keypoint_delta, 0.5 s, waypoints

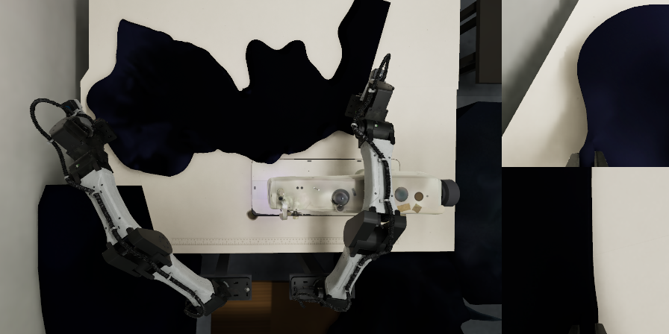R 368 958 189, 26 84 48, 96 -15 -26, 9. L -447 939 110, -29 80 53, 89 1 46, 9. Camera 993, 2 100 -2, 100 -2 0

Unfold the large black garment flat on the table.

R498512505503497503486501509 L498530501492504490508504498
